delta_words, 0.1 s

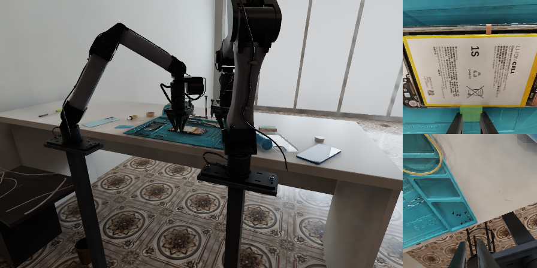R 89 251 716, 0 100 -4, 70 -2 -71, 14. L -92 296 864, -1 100 -1, 91 0 -41, 19. Camera 316, 0 34 94, 100 0 0

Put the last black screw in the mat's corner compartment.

R right 2 up 5 away 4 tipaway 1 open 1 L close 14
